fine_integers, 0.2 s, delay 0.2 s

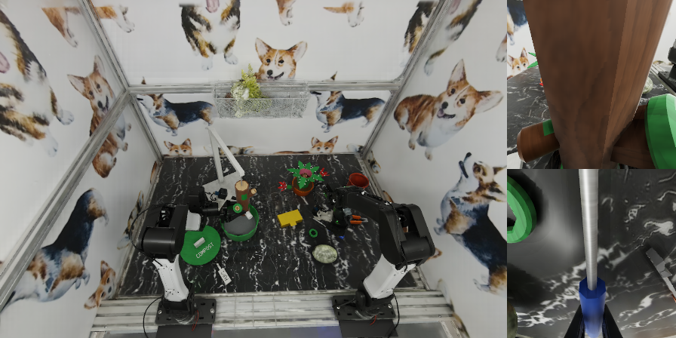R 262 -283 33, -11 -16 -98, 76 -65 2, 15. L 340 113 131, 12 -99 -7, -99 -12 2, 51. Camera -129 70 893, 66 -1 -75, -2 -100 -1
26155,-28324,3323,27564,12648,-2524,1519,33970,11283,13108,13636,-11872,12473,5075

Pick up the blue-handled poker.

26983,-27152,2540,27758,12426,-2394,904,33985,11284,13105,13653,-11856,12468,4161
